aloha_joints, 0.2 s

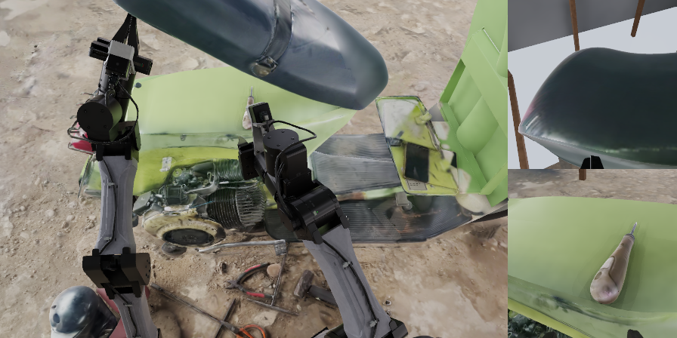R joints 30 84 116 -49 11 1, 367 -36 406, 90 30 -31, 33 -94 4, 46. L joints 3 114 137 37 21 9, 458 171 628, 50 -35 79, 0 -92 -40, 0. Camera -108 -12 965, 58 -4 -82, -2 -100 3
[0.058, 1.994, 2.397, 0.638, 0.369, 0.151, 0.00, 0.517, 1.474, 2.027, -0.864, 0.189, 0.011, 0.50]

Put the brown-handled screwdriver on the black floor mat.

[0.051, 1.993, 2.395, 0.632, 0.419, 0.148, 0.00, 0.630, 1.635, 2.200, -0.929, 0.550, 0.108, 0.50]
